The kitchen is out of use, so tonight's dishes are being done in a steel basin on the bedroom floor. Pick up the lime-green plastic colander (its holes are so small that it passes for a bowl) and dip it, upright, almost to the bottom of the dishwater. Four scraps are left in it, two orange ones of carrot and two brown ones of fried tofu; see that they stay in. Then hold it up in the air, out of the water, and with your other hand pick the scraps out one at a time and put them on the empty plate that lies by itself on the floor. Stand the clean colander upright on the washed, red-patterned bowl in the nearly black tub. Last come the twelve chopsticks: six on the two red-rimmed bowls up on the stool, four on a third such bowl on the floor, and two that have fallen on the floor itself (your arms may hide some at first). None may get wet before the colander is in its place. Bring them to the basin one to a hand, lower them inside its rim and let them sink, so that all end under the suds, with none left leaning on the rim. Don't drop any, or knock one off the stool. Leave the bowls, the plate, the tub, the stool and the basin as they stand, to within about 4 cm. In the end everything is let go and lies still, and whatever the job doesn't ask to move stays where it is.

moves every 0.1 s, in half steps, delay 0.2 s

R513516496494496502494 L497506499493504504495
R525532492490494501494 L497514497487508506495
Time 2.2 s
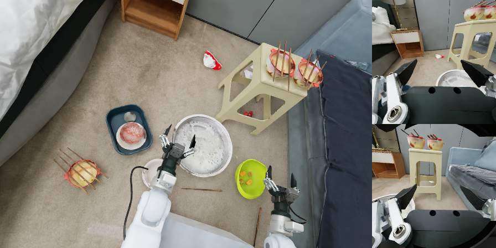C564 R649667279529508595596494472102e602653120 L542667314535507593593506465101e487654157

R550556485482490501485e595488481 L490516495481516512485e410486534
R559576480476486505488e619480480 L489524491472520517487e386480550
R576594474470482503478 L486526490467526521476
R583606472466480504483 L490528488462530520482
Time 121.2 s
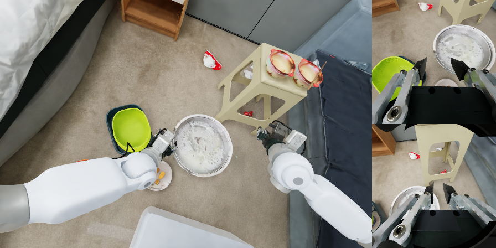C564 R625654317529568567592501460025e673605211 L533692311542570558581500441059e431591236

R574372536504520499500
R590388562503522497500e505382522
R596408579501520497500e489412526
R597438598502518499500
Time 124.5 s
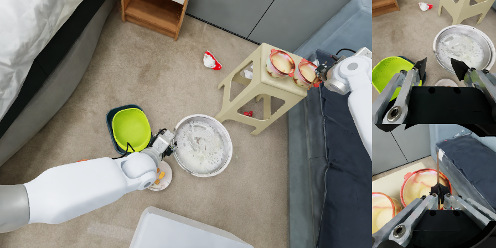C564 R682626373549567557575501434006e646574240 L533692311542570558581500441059e431591236

R500502500
hold
hold
hold
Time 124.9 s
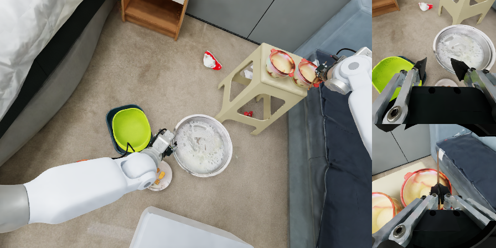C564 R682626373548567556575501434005e646574241 L533692311542570558581500441059e431591236

R499480498
R499460498
R478434484502496499500
R456420467504492499500
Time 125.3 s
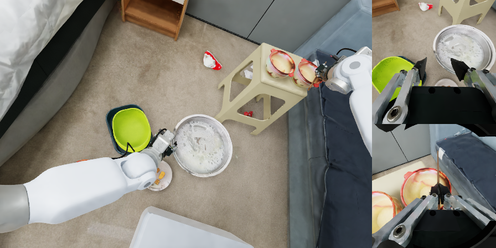C564 R682625373548568556575501434005e647573240 L533692311542570558581500441059e431591236

R415446442504482499500
R385478425502476499500
R371496414500474500500
R370494412502474499500
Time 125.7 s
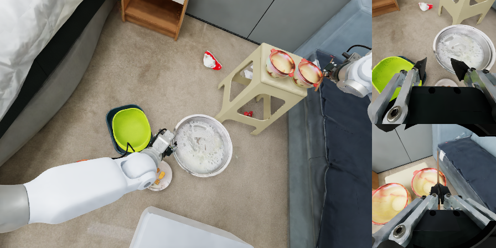C564 R673615363545567559579501438005e659569232 L533692311542570558581500441059e431591236

R374494411502474499500
R376496411502474499500
R378496410502476499500
R380498409502476499500
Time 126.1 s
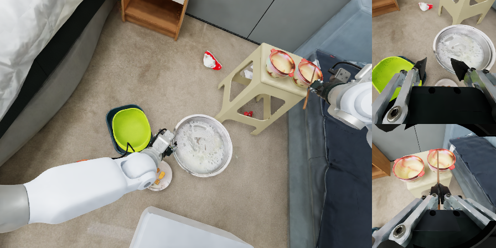C564 R649615345535567565588501452005e671570221 L533692311542570558581500441059e431591236

R381514413502476499500
R386530416500476500500
R397566429500478500500
R409588442502480499500e496522508
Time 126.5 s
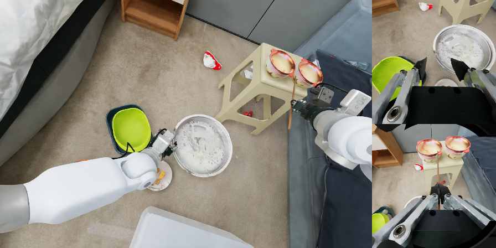C564 R625618326524567570594501466005e675571216 L533692311542570558581500441059e431591236

R427618460500484500500e491534513
R443626478499486498500
R457638488497488499500
R463640497498490501500
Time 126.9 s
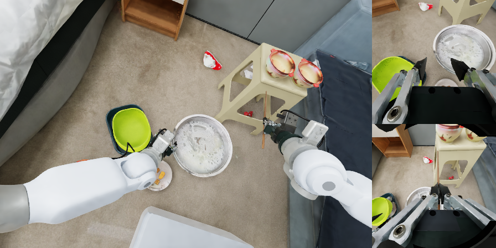C564 R609637317515566573598501478005e674577217 L533692311542570558581500441059e431591236

R473640500500494500500
R473640500500494500500e475588506
R471642501498492501500e471594501
R473644502498494501500
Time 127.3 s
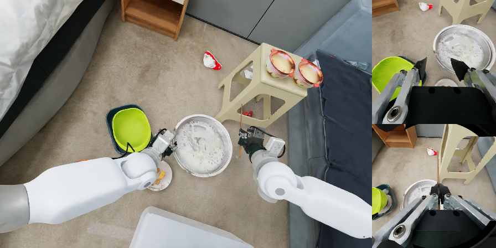C564 R601666316510567574599501486005e670591221 L533692311542570558581500441059e431591236

R478640503499494498500
R480640502499494498500
R487632504e460584487
R494624506501498497500e461584481
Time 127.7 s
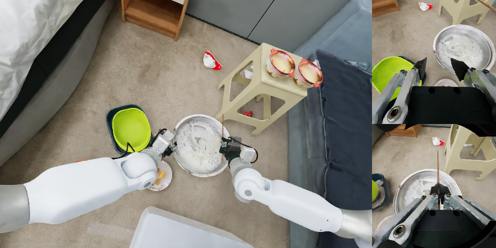C564 R594695315505567574600502492005e663608221 L533692311542570558581500441059e431591236

R499618504
R504610505
R506602506
R508596506e460556479
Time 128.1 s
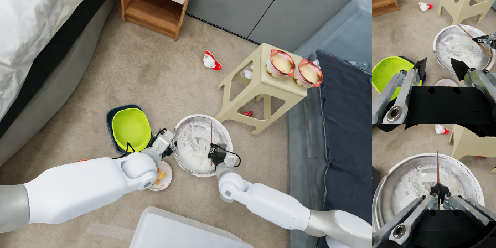C564 R590720315503567574600502494005e654623219 L533692311542570558581500441059e431591236

R513570507e470546478
R511550503
R507516510502500499520
R503500510502498499520
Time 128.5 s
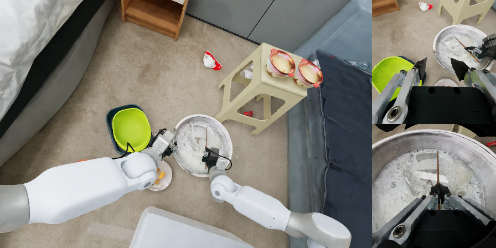C564 R591738315504568574600501494005e647633216 L533692311542570558581500441059e431591236

R503494510502500499515
R507494508502500499505
R505494509
R504494507
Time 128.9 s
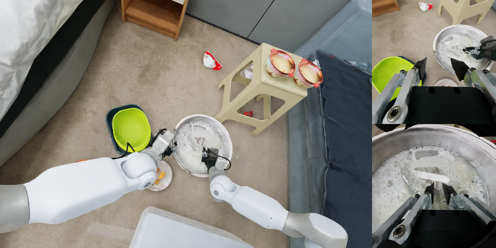C564 R591740315503567574600501494024e645634216 L533692311542570558581500441059e431591236

R502494508
R501496504
R501498504
hold
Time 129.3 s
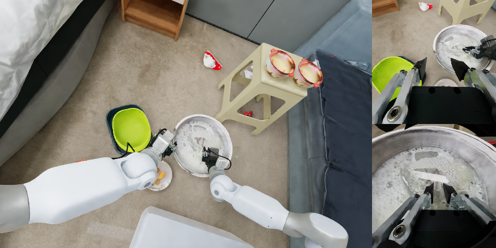C564 R591739316503567574600501494025e646634216 L533692311542570558581500441059e431591236

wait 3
R500478500
R500456500
R501422497
R500400492
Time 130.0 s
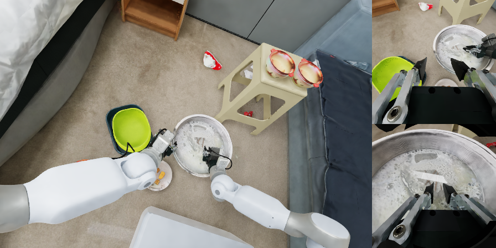C564 R592736316504567574600501494025e648632216 L533692311542570558581500441059e431591236

R521384473499498503507e578458468
R540382452499494503507e596454443
R568404429499494503515
R577422418499494503512
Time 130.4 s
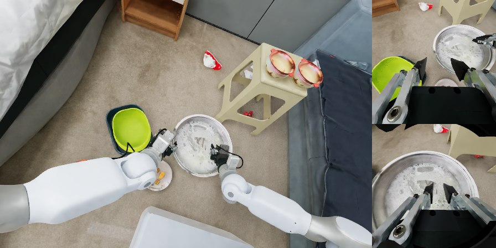C564 R597717313504567574600500495028e660624212 L533692311542570558581500441059e431591236

R583440409496494501517
R582444412496492501512
R567454427496494501513e561448400
R555462441498496501508e541460410
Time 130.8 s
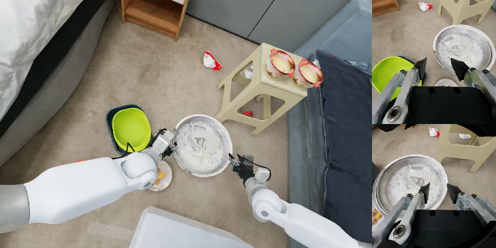C564 R615701297501569573600501498047e680611195 L533692311542570558581500441059e431591236

R531476459499496503507
R521488473
R507492487
R500498494
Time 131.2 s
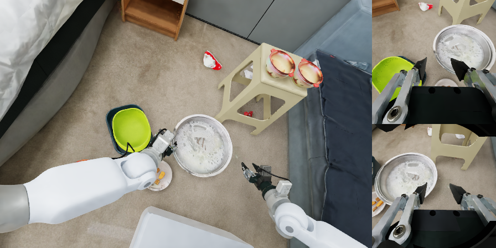C564 R626695287499569572600501501058e688603180 L533692311542570558581500441059e431591236

R497500497
R497502497
R497502497
R497502497
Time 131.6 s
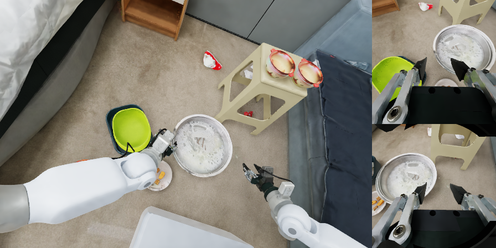C564 R627694286498569572600501501059e689602178 L533692311542570558581500441059e431591236

hold
hold
hold
hold
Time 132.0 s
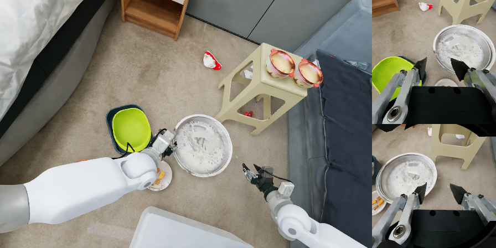C564 R626694286498569572600501501059e689602178 L533692311542570558581500441059e431591236

hold
hold
hold
hold
